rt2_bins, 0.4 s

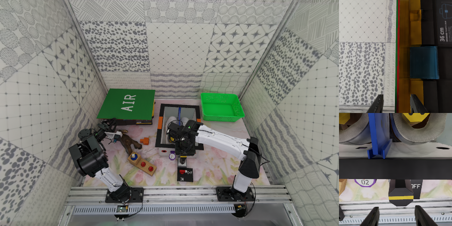R 172 -14 158, -1 2 -100, -7 -100 -2, 46. L 371 403 183, 85 -53 1, 1 0 -100, 35. Camera -132 80 886, 63 -2 -77, -1 -100 2

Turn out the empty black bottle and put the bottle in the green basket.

0 129 128 127 129 128 128 125 128 128 128 128 128 128 157
